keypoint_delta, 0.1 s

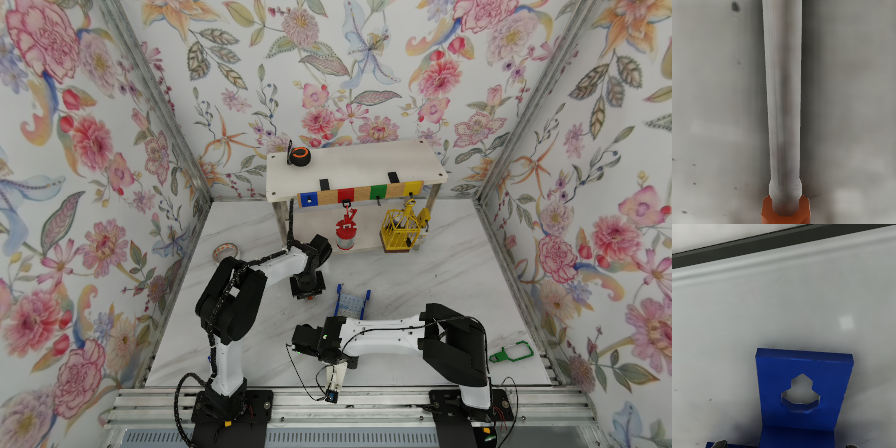R 7 858 233, 9 98 20, -97 5 22, 48. L -96 863 414, 0 100 2, 97 0 24, 35. Camera 878, -1 77 64, 100 1 0

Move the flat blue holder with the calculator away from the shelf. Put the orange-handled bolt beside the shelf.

R502477494512498493505503499 L498476495500502493491499491
